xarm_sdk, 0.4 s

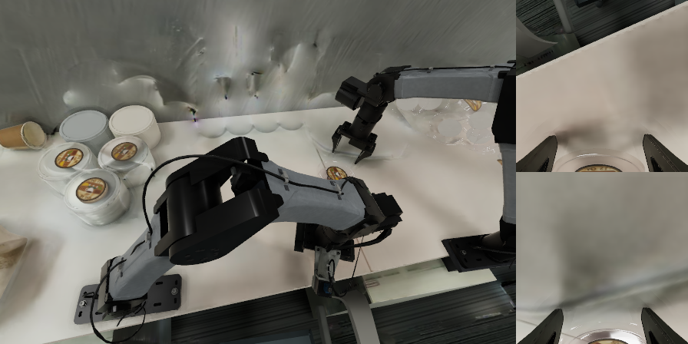R 330 -159 14, -14 11 -98, -65 -76 1, 74. L 57 13 13, 5 -2 -100, 30 95 0, 82. Camera -101 220 594, 55 -13 -82, -14 -99 7
right.set_servo_cartesian([330.3, -158.6, 14.0, 179.7, 10.4, -40.8])
right.set_gripper_position(679)
left.set_servo_cartesian([57.2, 13.4, 13.3, -180.0, 3.1, 162.2])
left.set_gripper_position(752)

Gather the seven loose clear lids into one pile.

right.set_servo_cartesian([316.6, -152.5, 16.0, 179.0, 10.5, -39.9])
left.set_servo_cartesian([59.8, 2.4, 11.3, -180.5, 2.7, 162.0])
